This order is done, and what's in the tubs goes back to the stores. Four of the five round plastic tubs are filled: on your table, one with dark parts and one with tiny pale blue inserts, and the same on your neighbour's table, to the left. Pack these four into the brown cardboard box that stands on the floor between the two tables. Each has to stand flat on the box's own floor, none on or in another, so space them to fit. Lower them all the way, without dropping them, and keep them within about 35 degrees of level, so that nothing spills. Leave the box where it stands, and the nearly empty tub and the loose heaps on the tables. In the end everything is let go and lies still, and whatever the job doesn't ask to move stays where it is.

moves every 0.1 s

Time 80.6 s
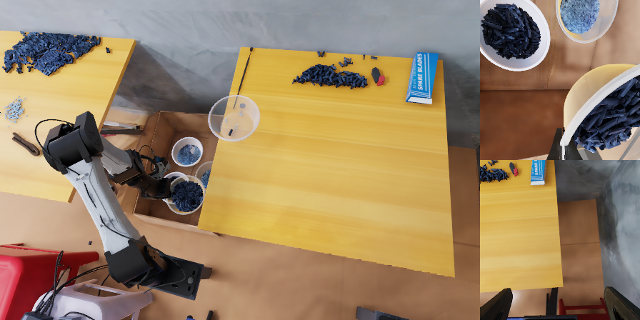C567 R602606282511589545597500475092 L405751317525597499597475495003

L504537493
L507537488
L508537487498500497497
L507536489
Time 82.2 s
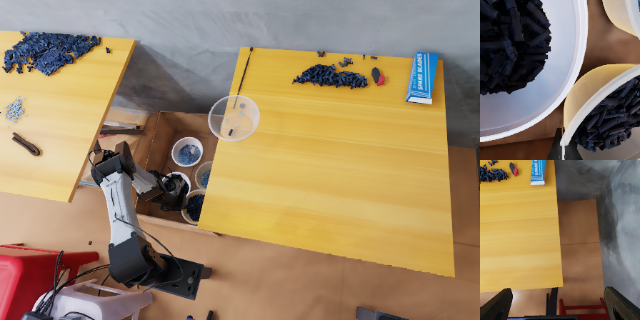C567 R602606282511589545597500475092 L406792315524597501597476495003

L506506489498500497497
L505506489498500497497
L505507490498500497497
L505508489497500497497
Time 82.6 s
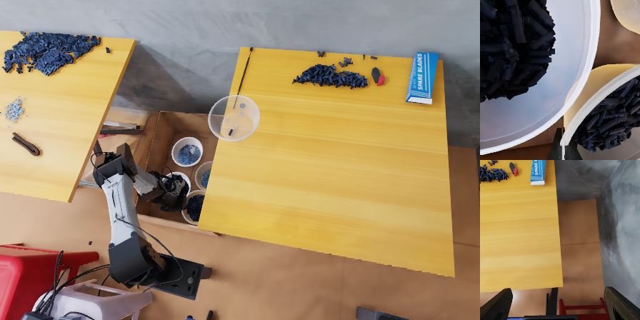C567 R602606282511589545597500475092 L405794315524597501597476495003

L506507489497500497497
L506504489498500497497
L506501488498500497497
L506500488498500498497
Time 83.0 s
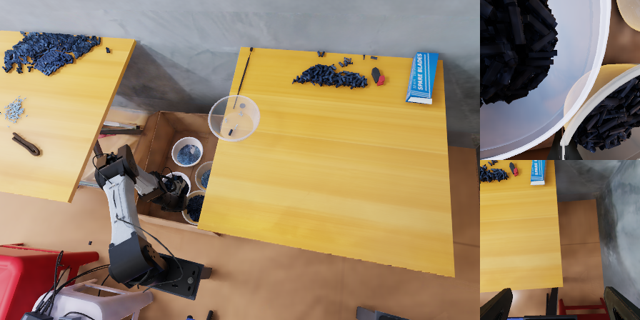C567 R602606282511589545597500475092 L405796315524597500597476495003

L507500488498500497497
L507500488497500497497
L507500488498500498497
L507500490
L506500492
L503500497
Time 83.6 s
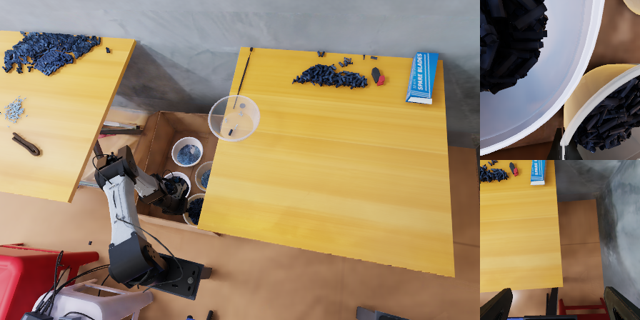C567 R602606282511589545597500475092 L407796312526597498596474495003

hold
L501499502
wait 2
L500499502
hold
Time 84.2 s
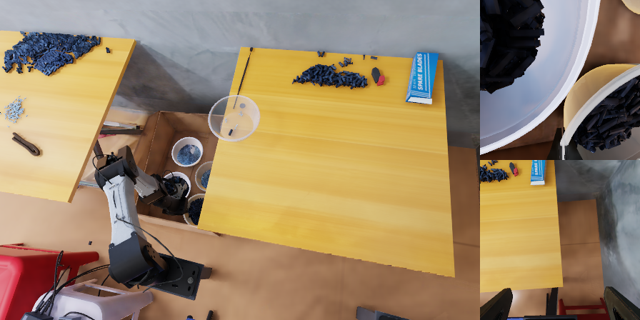C567 R602606282511589545597500475092 L407796312527596498596473495003

L499499502
L499499502
L499499502
L499499502
L499499502
L499499502
L499499502
L499499503
L499499503
L499499502
L499499502500500500523
L499499502500500500523
L498500502500500500515
